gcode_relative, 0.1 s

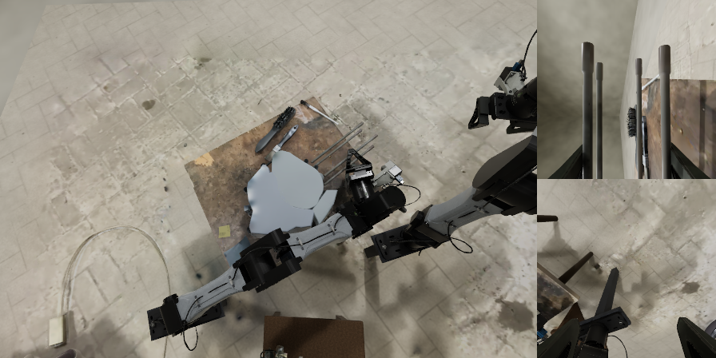R 185 -557 212, 1 2 -100, -46 -89 -2, 88. L 257 -244 98, 98 -13 -14, -15 -10 -98, 68. Camera 1 31 865, 34 -4 -94, -30 -95 -7

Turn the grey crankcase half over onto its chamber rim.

T1 G91 G1 X0.0 Y0.0 Z0.0 A0.0 B0.0 C0.0 S88.7
T2 G91 G1 X-0.6 Y-0.4 Z-0.3 A0.2 B0.1 C-0.2 S27.4
